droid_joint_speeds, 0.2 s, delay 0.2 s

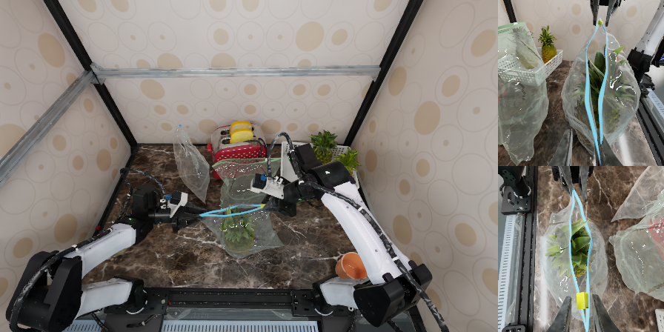R joints 23 75 83 -75 -34 -54, 215 -117 286, 6 64 -76, 99 -10 0, 21. L joints -11 72 28 13 71 27, 231 97 195, 9 -98 -17, -99 -10 4, 22. Camera -121 -71 878, 64 1 -77, 1 -100 -1

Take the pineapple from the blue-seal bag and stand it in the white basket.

[0.01, 0.00, 0.00, 0.00, 0.00, 0.02, 0.64, 0.01, 0.03, 0.00, 0.02, 0.03, 0.00, 0.57]
